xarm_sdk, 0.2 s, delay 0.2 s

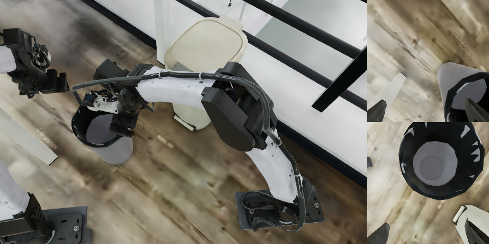R 296 111 381, 12 32 -94, 97 -22 5, 91. L 435 345 362, 29 -2 -96, 0 -100 3, 92. Camera -73 -14 1080, 44 -7 -89, -9 -100 3
right.set_servo_cartesian([296.0, 111.2, 380.7, 177.1, -19.9, 78.1])
right.set_gripper_position(846)
left.set_servo_cartesian([435.1, 344.8, 361.9, 178.4, -16.8, 0.5])
left.set_gripper_position(850)

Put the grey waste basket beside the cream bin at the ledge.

right.set_servo_cartesian([271.4, 203.2, 314.9, 178.8, -19.3, 86.4])
right.set_gripper_position(850)
left.set_servo_cartesian([435.0, 344.7, 365.5, 178.4, -17.0, 0.5])
